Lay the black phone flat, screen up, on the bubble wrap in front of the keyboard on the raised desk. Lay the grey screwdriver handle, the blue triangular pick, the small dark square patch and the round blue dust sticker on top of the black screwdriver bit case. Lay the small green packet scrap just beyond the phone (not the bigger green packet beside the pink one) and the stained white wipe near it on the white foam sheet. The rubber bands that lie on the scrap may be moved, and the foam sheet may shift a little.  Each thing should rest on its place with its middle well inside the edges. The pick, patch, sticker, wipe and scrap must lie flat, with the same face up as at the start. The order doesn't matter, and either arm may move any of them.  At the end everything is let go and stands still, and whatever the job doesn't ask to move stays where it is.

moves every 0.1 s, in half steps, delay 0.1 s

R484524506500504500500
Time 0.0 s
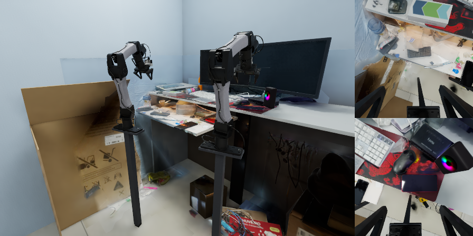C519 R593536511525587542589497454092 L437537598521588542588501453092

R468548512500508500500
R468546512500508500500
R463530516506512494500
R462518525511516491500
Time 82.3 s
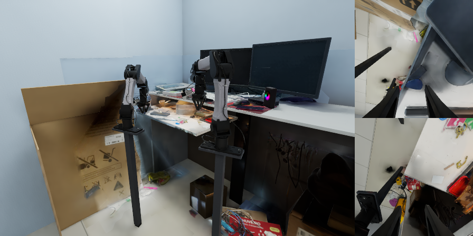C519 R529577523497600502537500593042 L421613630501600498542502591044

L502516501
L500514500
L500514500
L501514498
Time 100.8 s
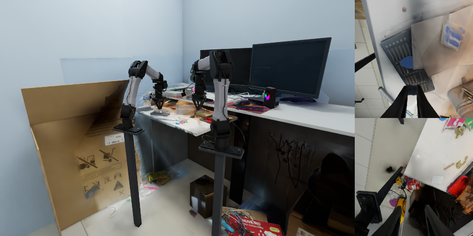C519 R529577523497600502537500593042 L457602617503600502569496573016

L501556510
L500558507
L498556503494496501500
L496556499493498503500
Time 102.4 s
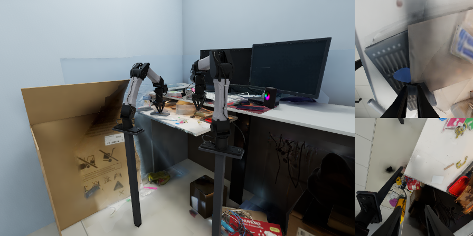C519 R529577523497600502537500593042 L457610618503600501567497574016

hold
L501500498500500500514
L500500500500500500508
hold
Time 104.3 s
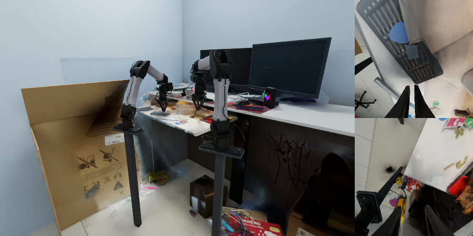C519 R529577523497600502537500593042 L467604603501600498581500559005

L534464439501508498495
L533466433501508498500
L537470419501510498500
L530468438502508497500
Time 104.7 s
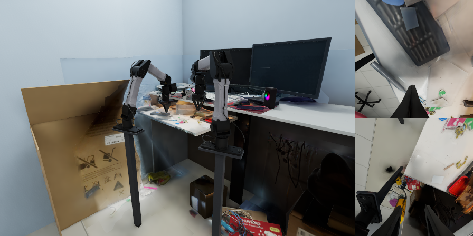C519 R529577523497600502537500593042 L472604595500600498584501555000

L533470440502508497500
L535472437502508497505
L541476424502510497500
L533474440503508495500
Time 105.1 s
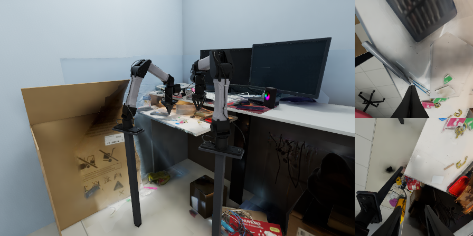C519 R529577523497600502537500593042 L479604583499600497587503549000

L533474443503508495500
L538478444504506493500
L547482430504510493500
L538480444504508493500
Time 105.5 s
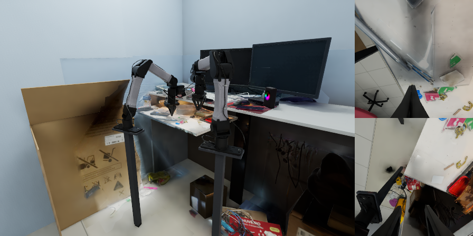C519 R529577523497600502537500593042 L484604575498600496589504545000

L536484450504508493500
L533490455504506493500
L535494451502508494500
L529496457502508494500
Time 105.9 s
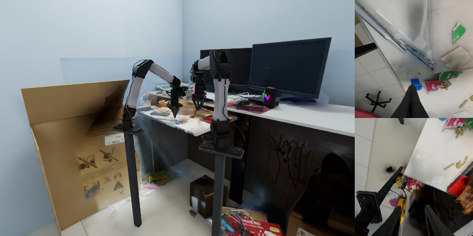C519 R529577523497600502537500593042 L489605567498600497592503540000

L522504467502508497500
L517512475501508498500
L514516478501510498500
L511518481500510500500
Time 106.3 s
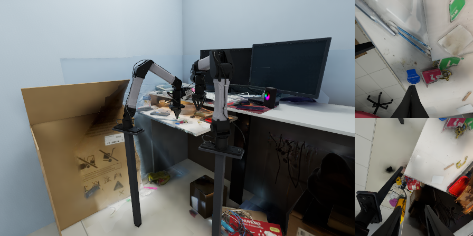C519 R529577523497600502537500593042 L493606562500600498594500535000

L508516484500508500500
L505514489500510500500
L504516491500512500500
L501518491499514502500
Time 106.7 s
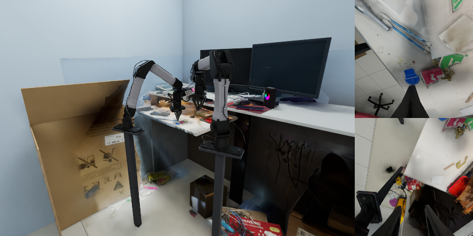C519 R529577523497600502537500593042 L494608561501600498594500534000

L501522491499518502500
L503516492499516502500
L503508492500514500500
L503502492500510500500
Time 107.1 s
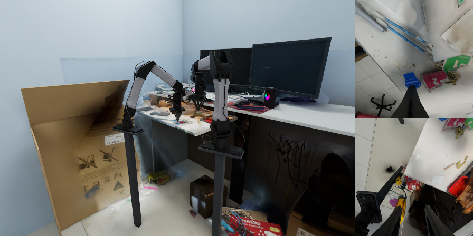C519 R529577523497600502537500593042 L494611561500600498595501531000

L503500492500510500500
L501500491500508500500
L501500491500508500500
L500500493499506502500
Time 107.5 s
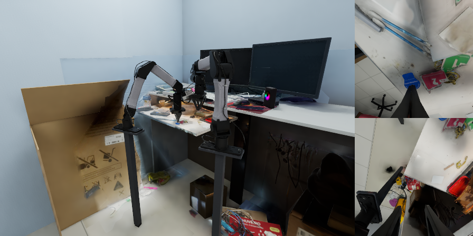C519 R529577523497600502537500593042 L494611560500600498596501529000

L501500496
hold
hold
L497500501500502500500
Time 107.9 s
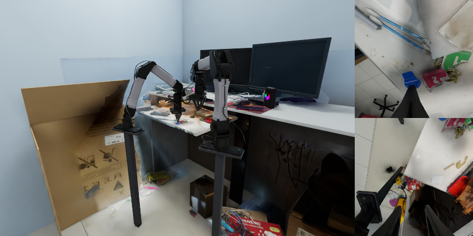C519 R529577523497600502537500593042 L494611560500600498596501527000

L496502499
L496506499
L496510499
L499512502
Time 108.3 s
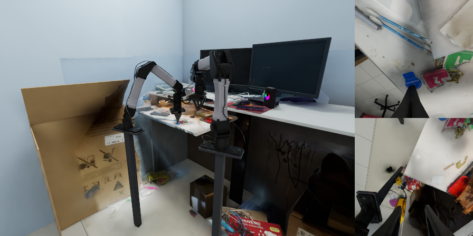C519 R529577523497600502537500593042 L494611560499600498597501526000

L501514503
L501516503
L501518503
L501514503
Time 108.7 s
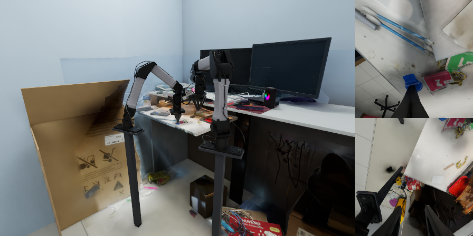C519 R529577523497600502537500593042 L493613559499600498597501525000

L501508503
L501508503
L501508503
L502506501
L502506501
L502506501
L501506503
L506506494
L512506486
L516506480
L522504471
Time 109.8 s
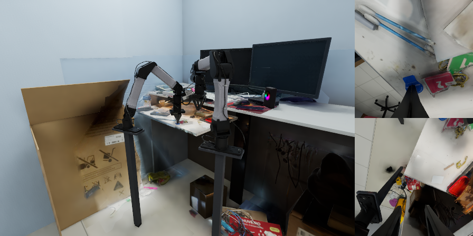C519 R529577523497600502537500593042 L494613559499600500597501525000

L524504468
L524504468495496497500
L522504471494496498500
L521502476494494498500
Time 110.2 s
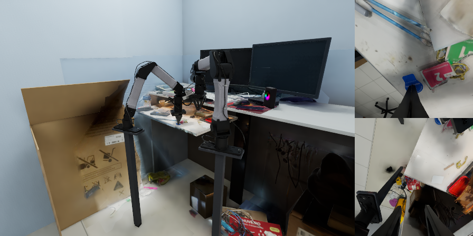C519 R529577523497600502537500593042 L495613556499600501597501523000

L522502474494494498500
L521502473494494498500
L517502475494496498500
L513502480494496501500
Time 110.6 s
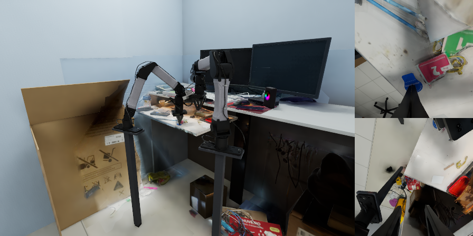C519 R529577523497600502537500593042 L497613554499600501597500523000

L512502486494494501500
L511502488494494501500
L508502488494494501500
L508502488494496498500
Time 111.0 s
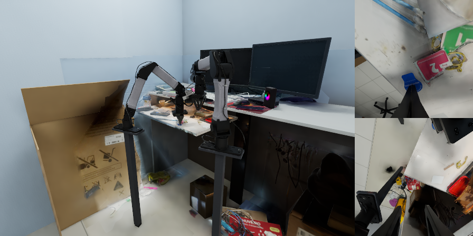C519 R529577523497600502537500593042 L498613554499600501597501523000

L508502488494496498500
L508502488496496499500
L508502488496496499500
L507502490496496499500
L504502491496498499500
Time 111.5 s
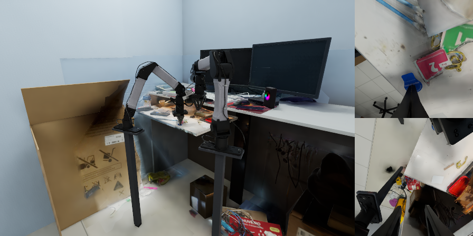C519 R529577523497600502537500593042 L498613553499600501597500525000

L503502492
L502502494
L501498496
L501492498
L501484498
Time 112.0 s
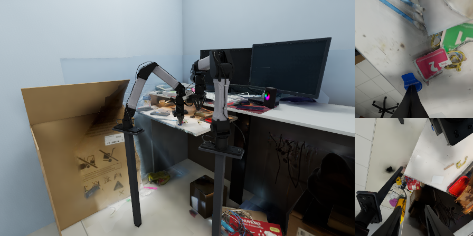C519 R529577523497600502537500593042 L498613553499600500597500525000

L500478500
L496472502
L492466504
L493470503
